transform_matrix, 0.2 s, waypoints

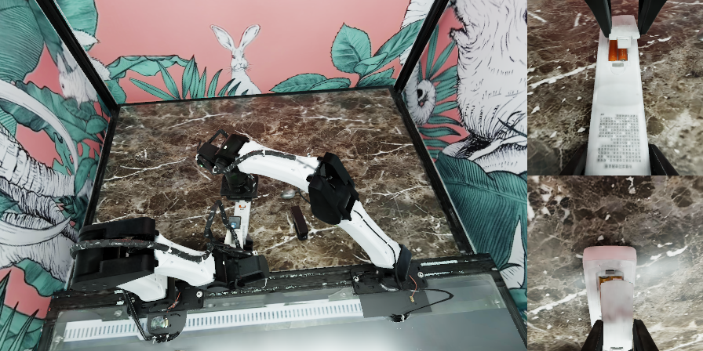R 254 81 59, 2 -4 -100, -16 -99 4, 23. L 150 103 13, 79 -13 -59, -16 -99 -1, 48. Camera -155 38 853, 52 -3 -85, -8 -100 -2
right matrix: 0.987 -0.157 0.020 0.254 -0.156 -0.987 -0.045 0.081 0.027 0.041 -0.999 0.059; gripper: 0.023
left matrix: 0.586 -0.162 0.794 0.150 -0.101 -0.987 -0.127 0.103 0.804 -0.005 -0.594 0.013; gripper: 0.048

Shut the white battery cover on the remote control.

right matrix: 0.987 -0.158 0.030 0.256 -0.157 -0.987 -0.020 0.084 0.033 0.015 -0.999 0.066; gripper: 0.013
left matrix: 0.590 -0.160 0.792 0.152 -0.102 -0.987 -0.124 0.105 0.801 -0.008 -0.598 0.013; gripper: 0.005
